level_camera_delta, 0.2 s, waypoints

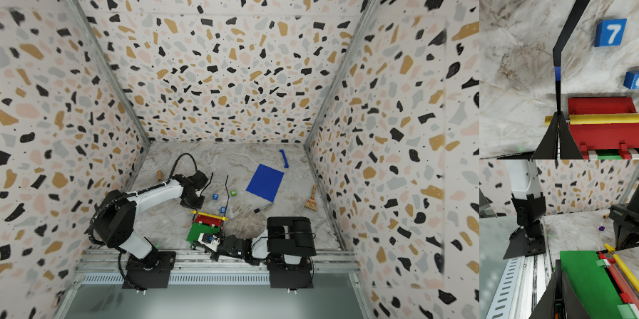R -141 789 187, -94 26 20, 21 1 98, 9. L -191 816 364, 4 100 6, 98 -2 -21, 4. Camera 872, 3 76 64, 100 -4 0

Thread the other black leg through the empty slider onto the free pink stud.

R500500500500500500491 L498498507501501498496
